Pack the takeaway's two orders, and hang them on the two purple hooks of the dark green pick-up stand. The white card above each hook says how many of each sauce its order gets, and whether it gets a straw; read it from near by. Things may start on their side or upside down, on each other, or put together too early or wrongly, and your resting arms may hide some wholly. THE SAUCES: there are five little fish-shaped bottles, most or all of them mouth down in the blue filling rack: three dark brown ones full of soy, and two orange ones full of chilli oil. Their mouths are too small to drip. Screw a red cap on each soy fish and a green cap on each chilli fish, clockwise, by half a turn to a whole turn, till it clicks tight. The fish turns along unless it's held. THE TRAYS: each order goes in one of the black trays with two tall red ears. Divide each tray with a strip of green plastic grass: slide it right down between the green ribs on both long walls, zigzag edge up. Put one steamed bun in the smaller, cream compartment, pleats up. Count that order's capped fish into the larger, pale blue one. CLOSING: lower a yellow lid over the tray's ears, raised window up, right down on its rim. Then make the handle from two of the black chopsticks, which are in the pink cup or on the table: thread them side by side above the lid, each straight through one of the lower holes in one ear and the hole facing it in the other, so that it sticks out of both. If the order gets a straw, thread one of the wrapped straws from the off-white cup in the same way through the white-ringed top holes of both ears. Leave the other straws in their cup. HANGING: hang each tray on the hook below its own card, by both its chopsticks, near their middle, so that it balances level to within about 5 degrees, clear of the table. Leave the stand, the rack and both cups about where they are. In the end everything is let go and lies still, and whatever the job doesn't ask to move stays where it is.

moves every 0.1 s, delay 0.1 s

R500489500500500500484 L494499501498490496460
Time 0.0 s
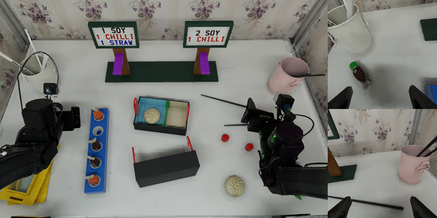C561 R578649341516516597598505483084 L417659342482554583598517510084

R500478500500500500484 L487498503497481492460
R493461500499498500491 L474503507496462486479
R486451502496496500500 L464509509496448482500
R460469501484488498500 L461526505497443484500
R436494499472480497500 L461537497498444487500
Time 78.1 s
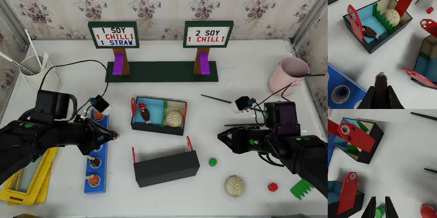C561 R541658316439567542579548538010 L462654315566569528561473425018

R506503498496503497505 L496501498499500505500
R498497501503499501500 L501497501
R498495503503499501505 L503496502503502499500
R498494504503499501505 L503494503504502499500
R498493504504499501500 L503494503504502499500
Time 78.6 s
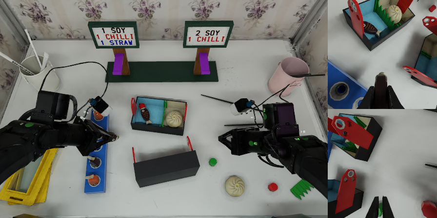C561 R543660315443572539582548532002 L460655314562574526563473427018

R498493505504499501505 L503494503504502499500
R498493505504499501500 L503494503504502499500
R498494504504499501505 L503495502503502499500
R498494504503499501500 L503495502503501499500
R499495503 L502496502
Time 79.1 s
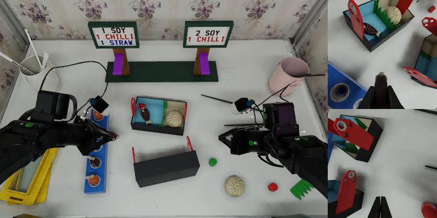C561 R543660315442571540582548533000 L460655315563573527562474426018

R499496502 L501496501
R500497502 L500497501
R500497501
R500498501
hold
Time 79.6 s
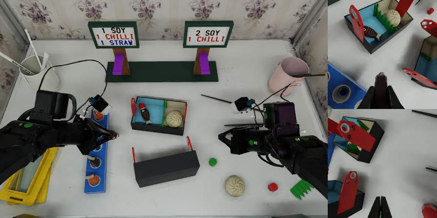C561 R542659315442570541581548534000 L460654315563572528562475426018

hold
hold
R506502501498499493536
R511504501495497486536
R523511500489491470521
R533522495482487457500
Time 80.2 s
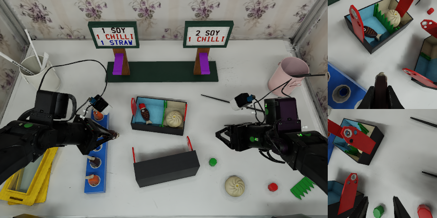C561 R544656319447575540584540536035 L460654315563572528562475426018

R539529488476481450500
R544532479473477447500
R541528475475479456500
R536522473479482464500
R528514474484488476500
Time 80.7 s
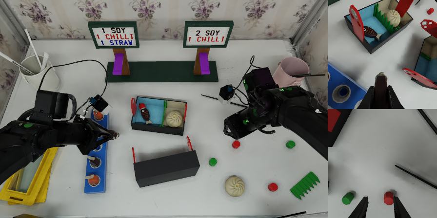C561 R555663320488599512585504553035 L460654315563572528562475426018

R519509479489493485500
R513507483491497490500
R509507486493498493500
R507506488494499494500
R505506489494499495500
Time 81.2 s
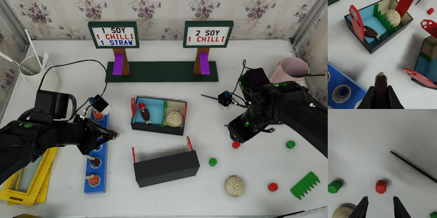C561 R557663318494599508583500556035 L460654315563572528562475426018

R504506490495499496500
R503504493496500498500
R502502496
R501501498
hold
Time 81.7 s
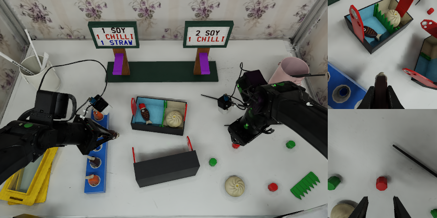C561 R558664316497600504582500557035 L460654315563572528562475426018

hold
hold
R501510498499496499500
R502518497499492498500
R502519496499492498500
R502519498500493499500
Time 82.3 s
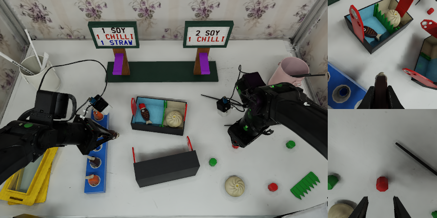C561 R559668314499600500579501561035 L460654315563572528562475426018

R500515502502496500500
R499515503502497500500
R499514502
R499513502
R499510502
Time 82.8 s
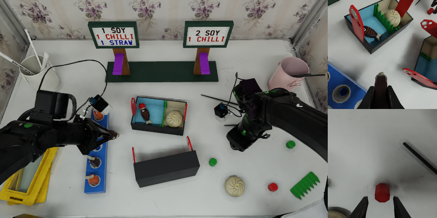C561 R559673314499600501577500563035 L460654315563572528562475426018

R499510501
R499510501
R500511500
R500508500
R500506500
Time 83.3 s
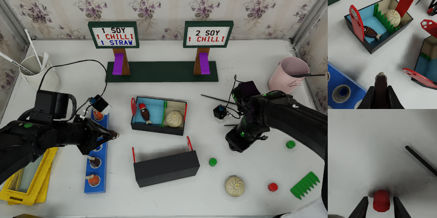C561 R559676314499600501577500564035 L460654315563572528562475426018

R500503500
R500503499
R500503499
R500503498
R500502499
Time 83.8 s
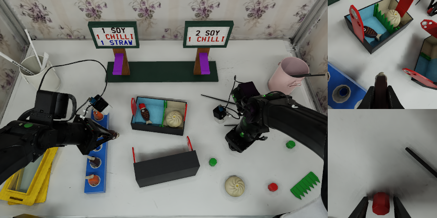C561 R559676315499600502577500564035 L460654315563572528562475426018

hold
hold
hold
hold
hold
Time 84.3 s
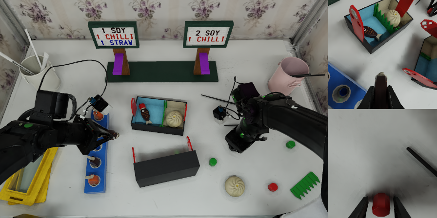C561 R559676315499600502577500564035 L460654315563572528562475426018

R500500499500500500495
R500500499500500500495
R499500500500500500490
R499499500500500501490
R499499501500500501490
R500499501500500500490
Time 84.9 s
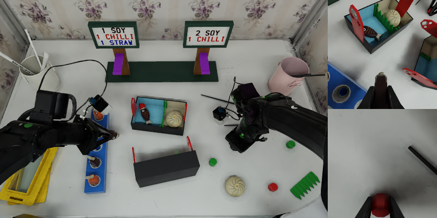C561 R559677314499600501577500564022 L460654315563572528562475426018

R500499501500500500490
R500499501501500500495
R500499502501500500495
R499491502501500501495 L505496502503500495500
R498482501502500502505 L510491504506500489500
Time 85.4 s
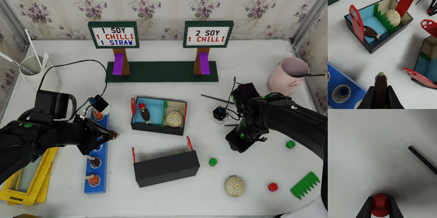C561 R559676314499600501577500564021 L461653315564571529562474426018

R484468505510500513500 L520482509512502478500
R471456509519501525500 L528474512517504470500
R455451511527498538500 L534466516519509465500
R445454511530495546500 L535459520522512462500
R439456514531490551500 L536455521522517464500
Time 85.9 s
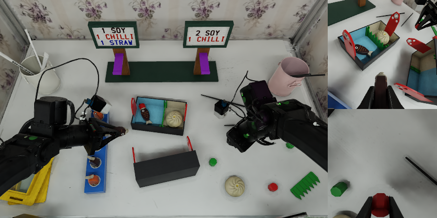C561 R550664315473593523575505566021 L469648318583545533550467419018

R436452520533485553500 L535456517522521466500
R434445523534480552500 L535453514523525470500
R433438523537475551500 L535451511524528473500
R434433522539470549500 L535451508524528479500
R436432518540466546500 L533454505523526484500
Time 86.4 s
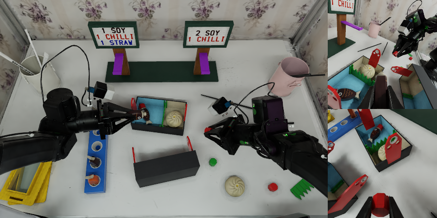C561 R529653320423551538553517583021 L482638327599507514516469406018

R437430512541460540500 L528466498518518490500
R439426507544457537500 L523481495511511494500
R445431503541462529500 L514493494505505497500
R453438499536469522500 L507499498503501498500
R467453493526480515500 L502501502
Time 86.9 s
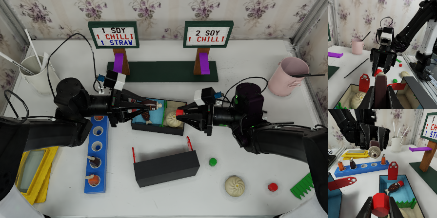C561 R506638327401506510510493599021 L490629326600497498498482402018

R478469493516488509500 L501503503
R490483495508495505500 L501504503
R496489498505497503500 L501504503
R499492500503499502500 L500504502
R499493500503499502500 L500502501
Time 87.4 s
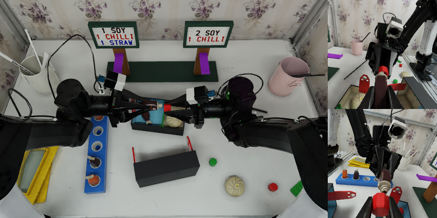C561 R501632325400499501501482598021 L490630326600496498497483401018

R499493501502499502500 L500500501
R499493501502499502500
R499495501
R499497500
hold
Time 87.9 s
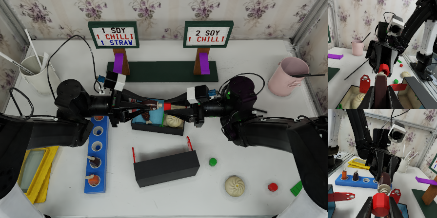C561 R501631325400498501501480598021 L490630326600496499498484401018

hold
hold
hold
R500500502
R500499503501500499500
R501499505501500498500
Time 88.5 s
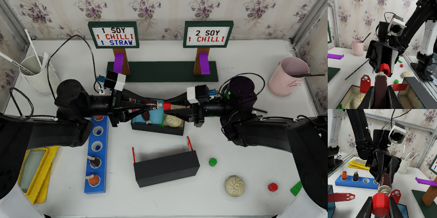C561 R501630326400497500501479598021 L490630326600496499498484401018

R501500505
R502501503
R503501502
R503501501
R503500501
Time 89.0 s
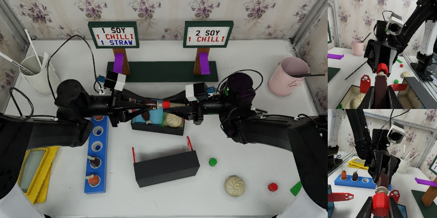C561 R500630326400499500500480598021 L490630326600496499498484401018

R503499502
R503498501
R502497501
R501496500
R501496500
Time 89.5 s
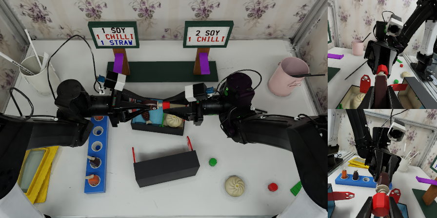C561 R500631326400500499500480598021 L490630326600496499498484401018

R501495500
R501496500
R501498500
hold
hold
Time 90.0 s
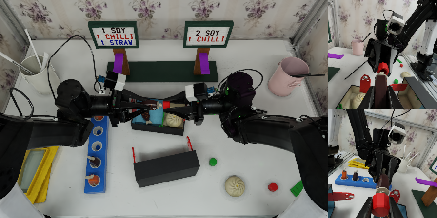C561 R501630326400499500500479598021 L490630326600496499498483401018

hold
hold
hold
R500501501
R501501501
R502502502501500499500
R502502502
R501502502
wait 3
